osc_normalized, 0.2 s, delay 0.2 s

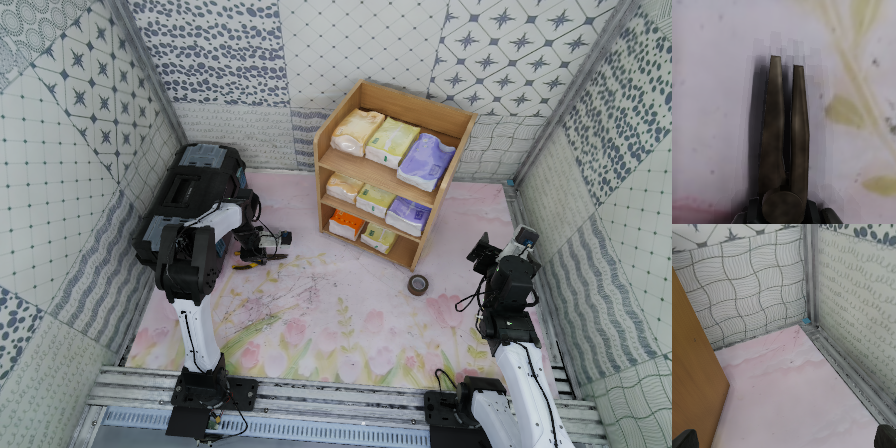R 317 -360 256, 92 -33 -23, -36 -93 -9, 91. L 380 259 16, 2 -18 -98, -99 -17 1, 36. Camera -138 0 959, 57 4 -82, 7 -100 0

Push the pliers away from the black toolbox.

[0.000, 0.000, 0.000, 0.000, 0.000, 0.000, -1.00, 0.000, 0.000, 0.000, 0.000, -0.006, 0.000, 0.68]
